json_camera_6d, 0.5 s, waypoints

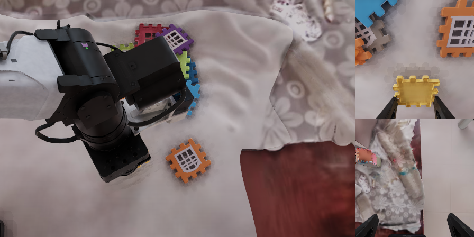R 439 -279 495, 0 -10 99, 99 -14 -2, 95. L -81 50 716, 6 38 92, 48 80 -36, 50. Camera 711, -9 -35 -93
{"right": {"position": [0.439, -0.279, 0.495], "rotation": [-0.138, -0.985, -0.103, 0.990, -0.136, -0.018], "gripper": 0.095}, "left": {"position": [-0.081, 0.050, 0.716], "rotation": [0.874, -0.466, 0.140, 0.483, 0.799, -0.358], "gripper": 0.050}}

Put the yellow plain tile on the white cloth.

{"right": {"position": [0.439, -0.279, 0.495], "rotation": [-0.137, -0.985, -0.104, 0.991, -0.136, -0.018], "gripper": 0.095}, "left": {"position": [-0.080, 0.054, 0.727], "rotation": [0.871, -0.465, 0.159, 0.490, 0.792, -0.364], "gripper": 0.040}}
